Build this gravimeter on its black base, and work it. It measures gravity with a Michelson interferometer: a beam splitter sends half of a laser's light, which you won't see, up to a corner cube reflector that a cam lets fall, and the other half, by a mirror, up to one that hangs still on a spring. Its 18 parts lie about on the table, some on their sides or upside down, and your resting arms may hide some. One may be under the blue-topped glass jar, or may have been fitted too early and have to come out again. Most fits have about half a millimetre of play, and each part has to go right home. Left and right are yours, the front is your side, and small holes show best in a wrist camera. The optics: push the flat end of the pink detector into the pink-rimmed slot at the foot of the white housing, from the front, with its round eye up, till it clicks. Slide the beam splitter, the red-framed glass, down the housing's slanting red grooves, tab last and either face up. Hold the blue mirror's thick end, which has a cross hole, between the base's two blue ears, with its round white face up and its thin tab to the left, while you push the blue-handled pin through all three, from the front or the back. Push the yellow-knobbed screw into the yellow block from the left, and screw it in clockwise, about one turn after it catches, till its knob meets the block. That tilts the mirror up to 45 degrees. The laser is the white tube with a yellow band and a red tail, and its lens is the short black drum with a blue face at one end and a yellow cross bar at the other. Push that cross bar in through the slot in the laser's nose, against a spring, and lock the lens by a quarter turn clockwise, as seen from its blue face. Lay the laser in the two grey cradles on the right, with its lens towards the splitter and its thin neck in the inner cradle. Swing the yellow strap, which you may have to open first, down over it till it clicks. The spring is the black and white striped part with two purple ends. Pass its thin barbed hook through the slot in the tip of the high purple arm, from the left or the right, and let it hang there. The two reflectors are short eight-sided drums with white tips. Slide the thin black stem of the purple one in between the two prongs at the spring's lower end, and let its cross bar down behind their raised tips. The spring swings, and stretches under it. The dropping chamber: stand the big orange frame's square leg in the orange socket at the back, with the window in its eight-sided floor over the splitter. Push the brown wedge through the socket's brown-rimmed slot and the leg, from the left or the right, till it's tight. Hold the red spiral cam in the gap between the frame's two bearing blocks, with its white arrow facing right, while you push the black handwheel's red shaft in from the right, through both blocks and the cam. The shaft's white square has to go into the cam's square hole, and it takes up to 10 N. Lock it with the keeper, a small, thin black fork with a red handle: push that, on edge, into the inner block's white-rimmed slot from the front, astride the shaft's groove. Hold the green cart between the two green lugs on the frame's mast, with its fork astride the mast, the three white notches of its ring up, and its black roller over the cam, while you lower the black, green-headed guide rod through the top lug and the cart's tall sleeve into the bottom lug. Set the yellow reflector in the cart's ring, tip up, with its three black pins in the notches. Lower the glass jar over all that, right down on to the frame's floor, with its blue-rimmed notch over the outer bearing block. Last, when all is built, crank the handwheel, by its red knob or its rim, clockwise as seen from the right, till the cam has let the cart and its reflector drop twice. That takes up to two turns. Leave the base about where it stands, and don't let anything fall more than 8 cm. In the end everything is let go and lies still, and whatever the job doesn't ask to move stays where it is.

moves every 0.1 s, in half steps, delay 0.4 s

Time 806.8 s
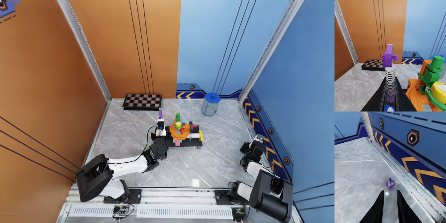C550 R634706352553550568579500439027 L492659368499497600600503501015

R518502527503496495500 L494502501
R516506523 L497500483
R514508519499496497500 L498500467
R512502515 L496498466
